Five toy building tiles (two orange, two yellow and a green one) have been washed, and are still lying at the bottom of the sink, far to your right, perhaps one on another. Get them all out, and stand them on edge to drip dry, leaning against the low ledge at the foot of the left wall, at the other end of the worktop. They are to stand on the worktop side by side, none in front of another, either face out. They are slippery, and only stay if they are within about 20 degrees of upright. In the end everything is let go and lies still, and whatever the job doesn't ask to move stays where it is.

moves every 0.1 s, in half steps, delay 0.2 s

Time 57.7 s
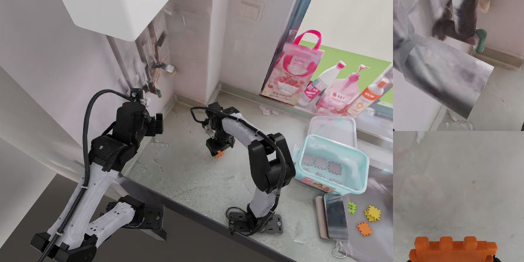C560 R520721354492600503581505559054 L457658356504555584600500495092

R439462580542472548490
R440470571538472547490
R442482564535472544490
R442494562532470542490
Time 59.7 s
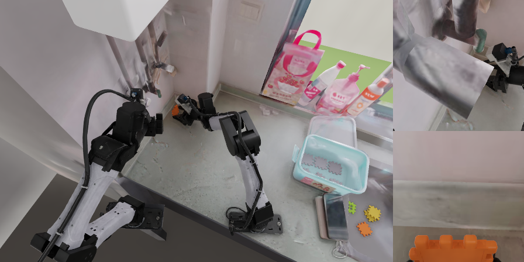C560 R474726406416538539542500591054 L457658356504555584600500495092

R502520506495506497490
R505520503493506498490
R505520503493506498490
R505520503492506496490
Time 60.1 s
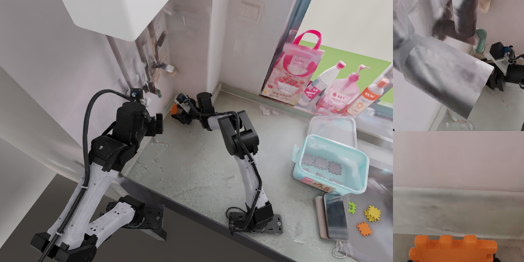C560 R473726407416537539541499591054 L457658356504555584600500495092

R505520503492506496490
R505520503492506496490
R505520503492506496490
R505520503492506496490
R505520503492506496490
R506520500492506496490
R506518500495506497490
R506518500495506497490
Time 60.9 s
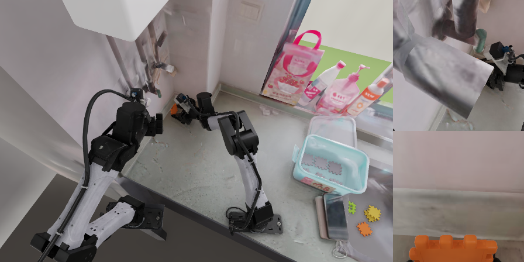C560 R472726407416537539542499591054 L457658356504555584600500495092

R506520498495506497490
R506520498495506497490
R506518498494504495490
R506520498494504495490
R506518498495504497490
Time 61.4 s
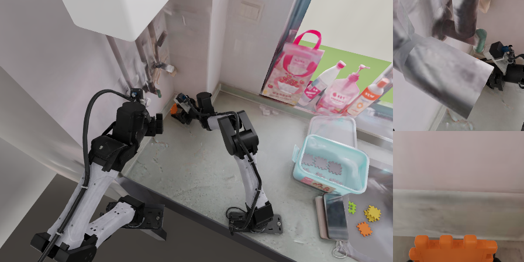C560 R472726407416537539542499591054 L457658356504555584600500495092

R504518501495504497490
R501520502494504495490
R495520506494504495490
R492520507494506495490
R494520506494506495490
R494520506492506496490
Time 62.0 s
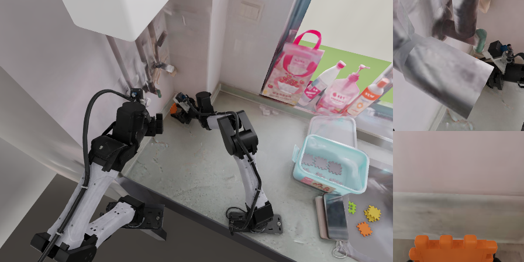C560 R471726408416537539542499591054 L457658356504555584600500495092

R492520507492506496490
R494520506492506496490
R493520504492504496490
R493522504492504496490
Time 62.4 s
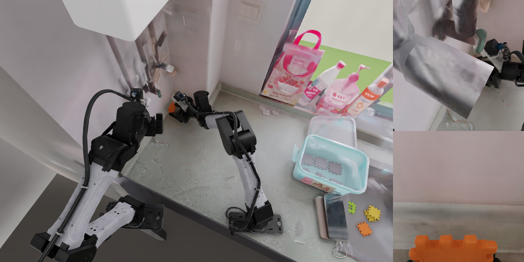C560 R469726410417538540543500590054 L457658356504555584600500495092

R493522504494504495490
R492522502495504497490
R500500500500500500490
hold
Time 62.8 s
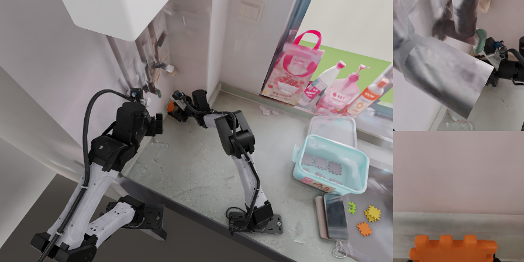C560 R468726411417538540543500590054 L457658356504555584600500495092

R501500497
hold
R502500499500500500517
R502500499500500500517
R502498499500500500511
R501486502
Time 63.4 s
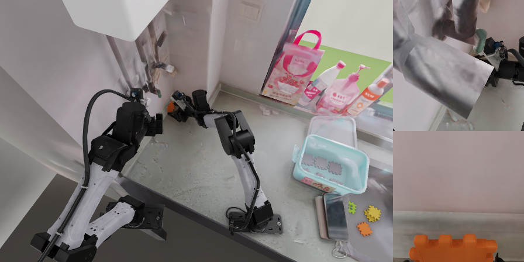C560 R468728410417539539543501590070 L457658356504555584600500495092

R499476504
R499476504
R511472501
R524468497
R548456487
R568440477505500503500
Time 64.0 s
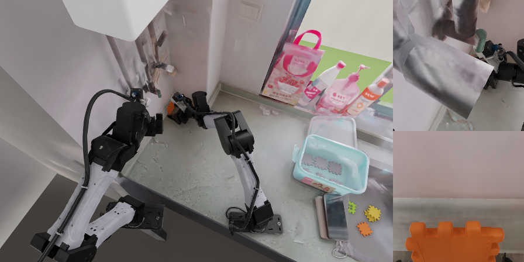C560 R468730410417541539543502590070 L457658356504555584600500495092

R593414463507500502500
R606388457509500503500
R616368441511506501500
R617356432513512502500
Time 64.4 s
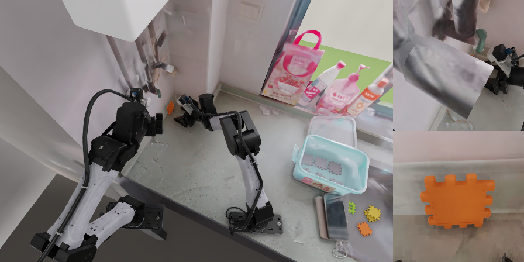C560 R481729403419545538546507589070 L457658356504555584600500495092

R622366422512522498500
R628388418506532494500
R635412416501540489505
R638422419498546488505
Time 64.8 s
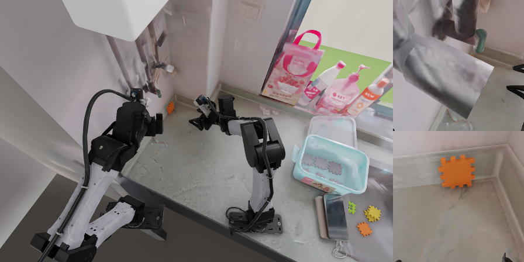C560 R501714389425548545556509583070 L457658356504555584600500495092

R643424420498548488505
R643426420498550488500
R643430420500550487500
R641436421500550485500
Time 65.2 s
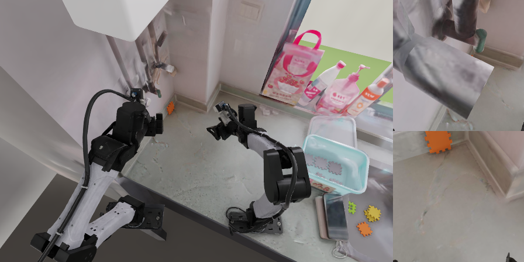C560 R524707374442559556575511565076 L457658356504555584600500495092

R640440419497548484500
R640444417497548484500
R638444417500546481506
R636438420502542479506
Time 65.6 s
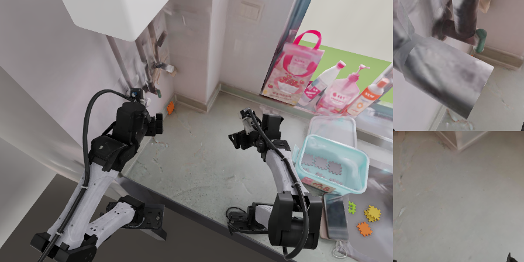C560 R547701358464570562591513539076 L457658356504555584600500495092

R637434422502540479500
R638428426504538478500
R635434422504534478500
R631440417502532479500
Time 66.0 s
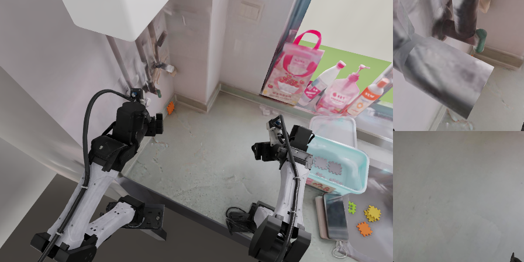C560 R570697341485579559599512508082 L457658356504555584600500495092

R627446417498528482500
R627452417497528482500
R626456415495526485500
R627458410491528486500
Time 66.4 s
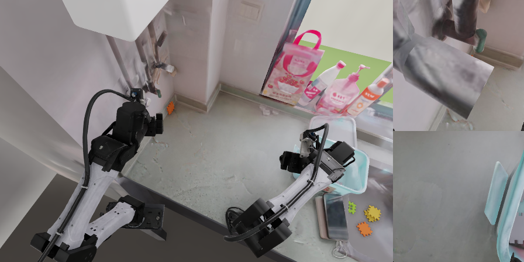C560 R593693325501585553597511480082 L457658356504555584600500495092

R630462407490530487500
R631466403485532486500
R630472401482534489500
R632476398479538492500
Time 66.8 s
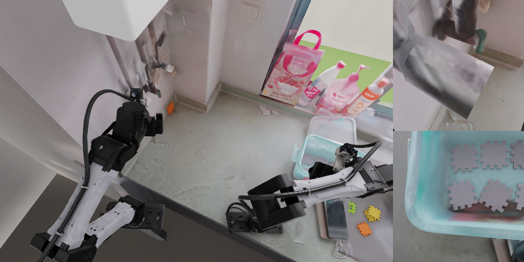C560 R615690309510589545590511458082 L457658356504555584600500495092

R634490404477542494500
R634502406479546498500
R637520415479550500500
R641530423480554502500
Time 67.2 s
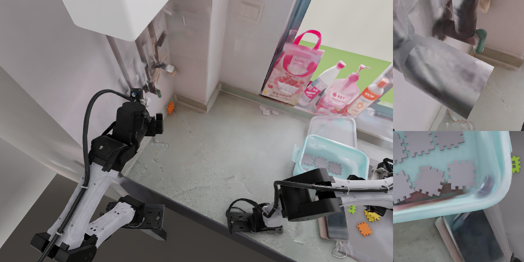C560 R637693295515594531579508439082 L457658356504555584600500495092

R639544436480556504500
R637552443483558505500
R635562450483558505500
R632566453485556505500
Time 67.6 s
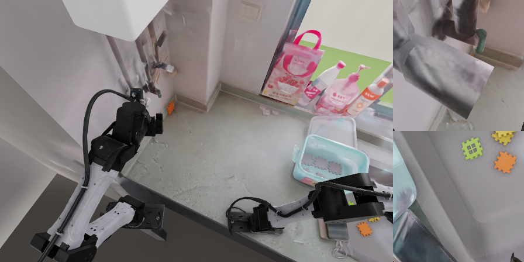C560 R660705285512598517560506420082 L457658356504555584600500495092

R615580458487550504500
R603592466488546502500
R574606475491534499500
R555616483493526498500
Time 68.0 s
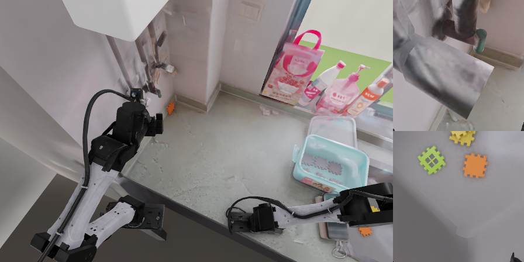C560 R680724280507600507539503408082 L457658356504555584600500495092

R540612488496516495500
R532608490498510492500
R523588493498506492500
R509578495
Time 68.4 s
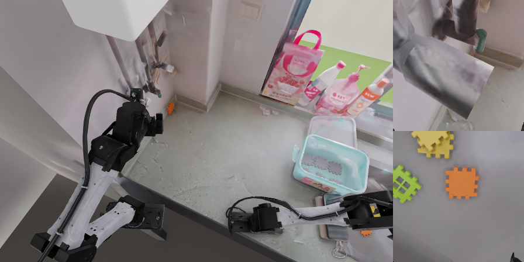C560 R687748279508600504529501404082 L457658356504555584600500495092

R505560494
R505542496
R505516496
R509498495
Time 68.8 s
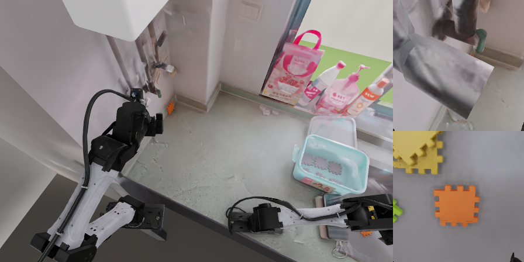C560 R687762279507600503528501404082 L457658356504555584600500495092

R510488497
R510486497
R510486497
R510486497
R510486497
R510486497
R507486496
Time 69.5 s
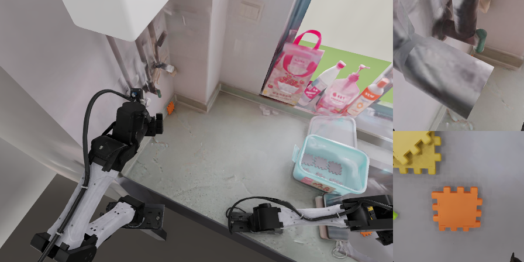C560 R687763279507600503527501404082 L457658356504555584600500495092

R505486496
R508484498
R508484498
R508484498
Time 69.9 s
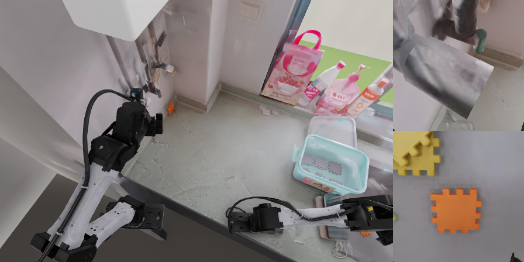C560 R687764279507600503527501404082 L457658356504555584600500495092

R508484498
R508484498
R508484498
R508484498
R508484498
R508484498
R508484498
R508484498
R508484498
R506484498
R506484498
R506484498
R508482498
R510482497
R510482497
R514504498
R519524500
R517524501
R515540500
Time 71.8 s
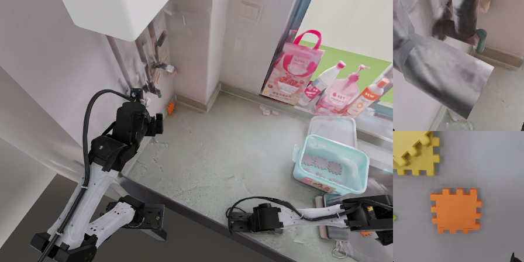C560 R688764279508600503527500404082 L457658356504555584600500495092

R511548501
R513548502
R511534501
R513528502
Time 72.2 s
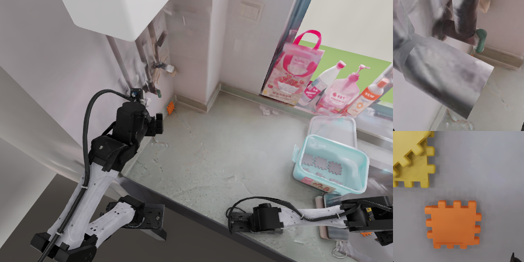C560 R689770279508600503527500404082 L457658356504555584600500495092

R515524502
R513524502
R507522502
R507522502
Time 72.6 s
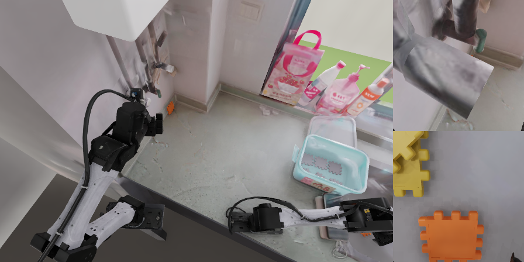C560 R690773278508600503527500404082 L457658356504555584600500495092

R509522503
R507522502
R507524502
R507524502
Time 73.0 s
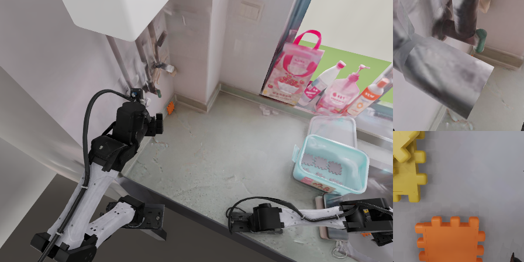C560 R690775278508600503527500404082 L457658356504555584600500495092

R507520502
R505516503
R507510502
R507508502
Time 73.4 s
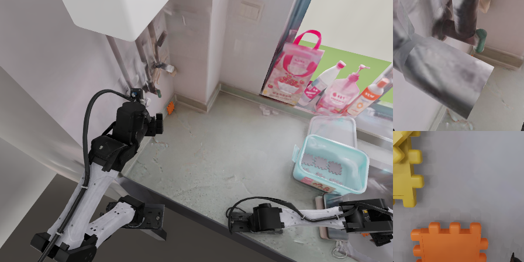C560 R690777278508600503527500404082 L457658356504555584600500495092

R505508503
R507508502
R505510503
R507508502
R505510503
R505510503
R505508503
R505510503
R505510503
R505510503
R505508503
R505510503
R505510503
R505510503
R505510503
R505510503
R505508503
R503504503
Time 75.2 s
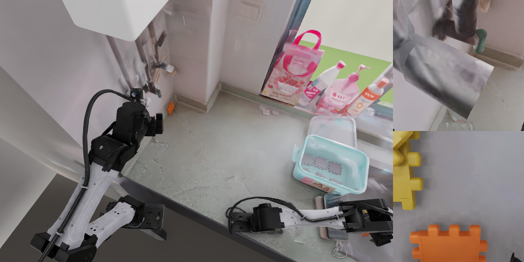C560 R690777278509600503527500404082 L457658356504555584600500495092

hold
hold
hold
R503506501
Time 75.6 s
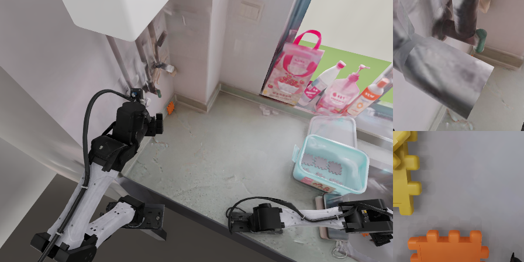C560 R690778279509600503527500404082 L457658356504555584600500495092

R503512501
R500512500
R498510501
R496510501
R496508501
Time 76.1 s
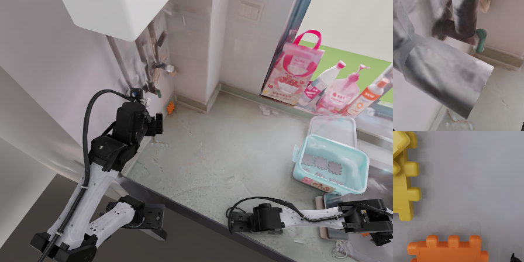C560 R691778279510600502527500404082 L457658356504555584600500495092

R494510502
R494508502
R494508500
R494510500
R494510500
R492510500
R494508500
R492510500
R494508500
R492510500
R494508500
R492510500
R494508500
R494508500
R494508500
R494508500
R494508500
R492510500
R494508500
R492508500
R494508500
R492510500
R494508500501500502462
R492508500501500502462
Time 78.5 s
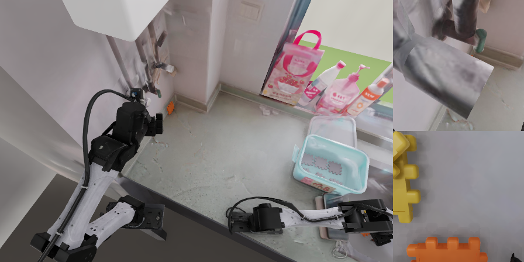C560 R692778279510599502527500404082 L457658356504555584600500495092

R492508500501500502482
R490510501501500504490
R488510502501500504490
R488510502501500504491
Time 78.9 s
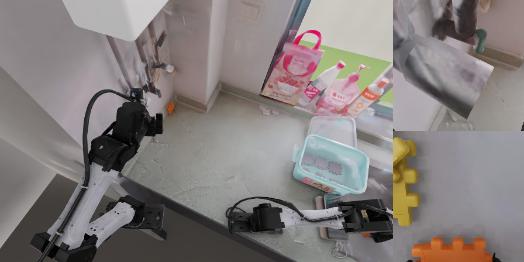C560 R692778279511599502527499404054 L457658356504555584600500495092

R487510500
R487510500
R487510500
R487510500
R487510500
R487510500
R487510500
R487510500
R487510500
R487510500
R487510500
R487510500
R487510500
R487510500
R487510500
R487496500
R487482500
R487454500
R487426500
R493382498501494502490
R505340496501492496490
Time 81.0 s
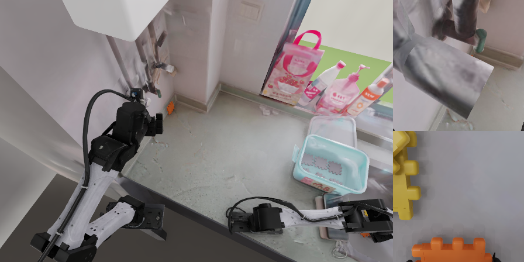C560 R688778279506600502527501404054 L457658356504555584600500495092

R521298493500486485490
R523276493501484483490
R513276494500482485490
R513286494500480485490
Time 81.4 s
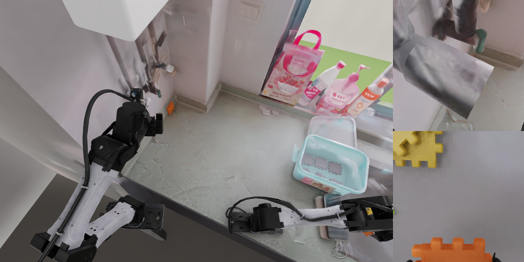C560 R685758279501600502531502405054 L457658356504555584600500495092

R505290494501478483490
R495290497500474481490
R469296501498468482490
R452302507500464481490
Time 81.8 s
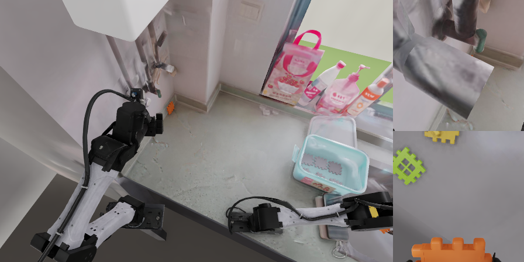C560 R681731279497600503539504408054 L457658356504555584600500495092

R413324510498458488490
R387346514498454492490
R368374526496450495490
R365392536496446495490
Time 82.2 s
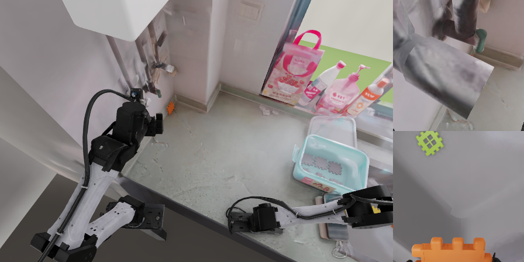C560 R668706279498600502553503415054 L457658356504555584600500495092

R361410545496446495490
R362422554496446495490
R361438564494446495490
R363452572494446495490
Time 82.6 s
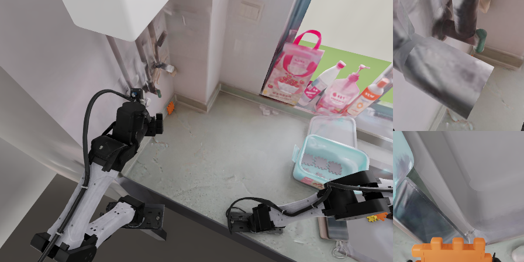C560 R645694287496600500573503431054 L457658356504555584600500495092

R364468582494448495490
R367478583494452495490
R370484587494456495490
R374486585494460495490
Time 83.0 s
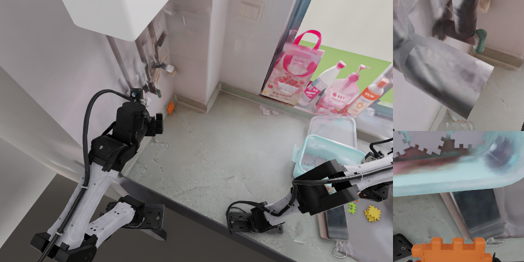C560 R622689302496600496590502456054 L457658356504555584600500495092

R372492582495464497490
R369498576495466497490
R364508569495468497490
R365514563495470497490
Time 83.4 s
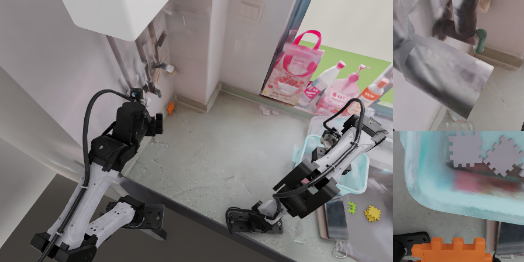C560 R601690320498600492599500484054 L457658356504555584600500495092

R364524555495470497490
R367530550496472495490
R367540543496472495490
R370546538496472495490
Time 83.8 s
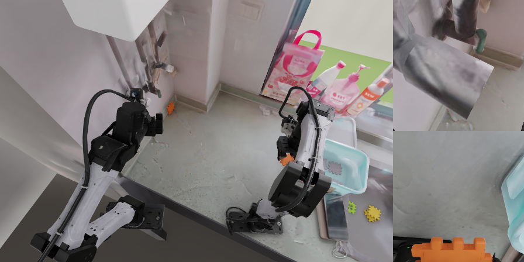C560 R576695332501599486600501510054 L457658356504555584600500495092

R371556536492472496490
R370562534491472497490
R376560532491472499490
R380556531493472498490
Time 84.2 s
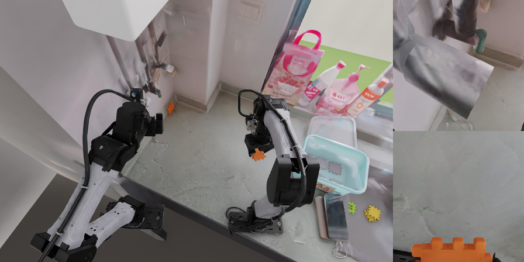C560 R553705340506599485595499532054 L457658356504555584600500495092

R397554526496478499490
R408550529500484500490
R435550520503494503490
R453556510506500505490
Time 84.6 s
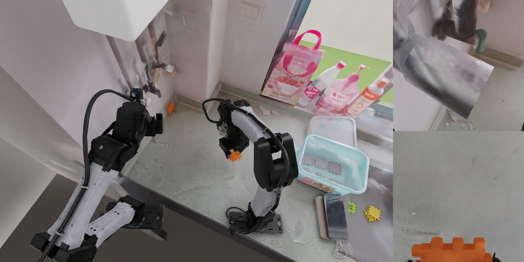C560 R535717344512597480588499548054 L457658356504555584600500495092

R478546496
R495540478
R500522481
R498508488
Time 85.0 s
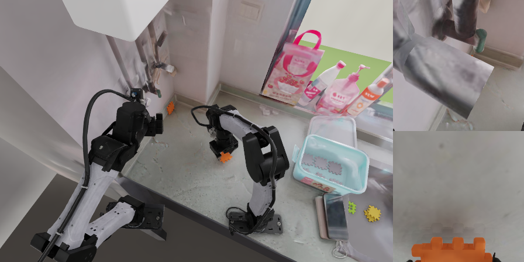C560 R530726345512598484587498549054 L457658356504555584600500495092

R496500493
R496498495
R496498495
R496498495
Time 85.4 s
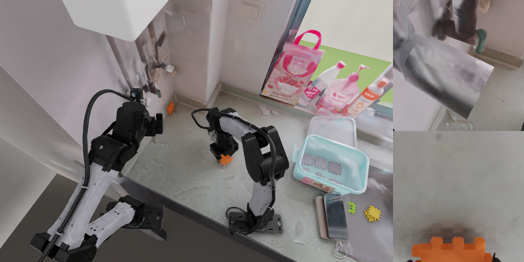C560 R530728344512598483587498548054 L457658356504555584600500495092

R497498497
R497498497
R497498497
R497498497
R497498497
R499498496
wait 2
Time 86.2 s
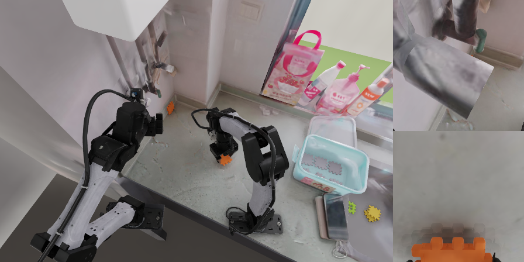C560 R530728344511598482588499548054 L457658356504555584600500495092

hold
hold
hold
hold
hold
R499496503
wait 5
R500502500500500500509
R501510497
R504516492
R505524490
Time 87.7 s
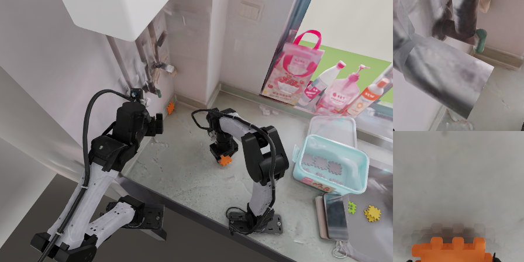C560 R530728344511598482588499548055 L457658356504555584600500495092

R507524487
R507526487
R508532485
R509536482
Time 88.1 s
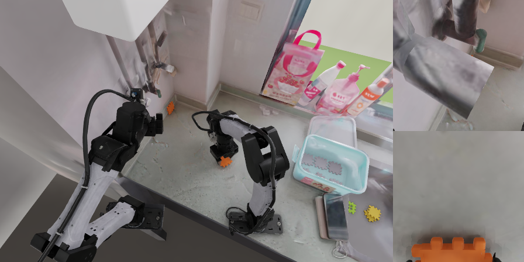C560 R530730343510598484588499548055 L457658356504555584600500495092

R510534484493500498500
R510530484492500496500
R510526484492500496500
R510524484492500496500
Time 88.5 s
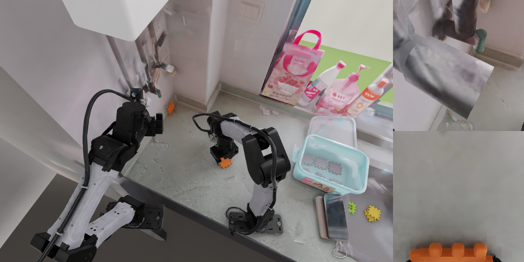C560 R530731343509599486588499548055 L457658356504555584600500495092

R510524484492500496500
R510524484492500496500
R510524484492500496500
R510524484492500496500
R510512484493498498490
R510500484496498499490
R506472486501494502490
R503446491506492505490
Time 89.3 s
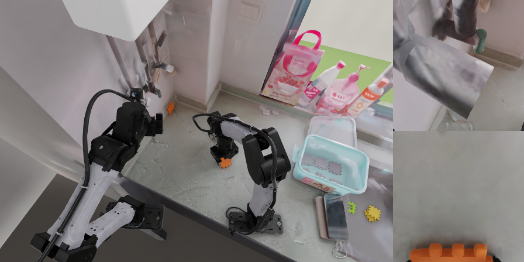C560 R530731343509599486588499548054 L457658356504555584600500495092

R488428510517488514490
R473424527525484519490
R452440546530480528490
R434456558534478535490
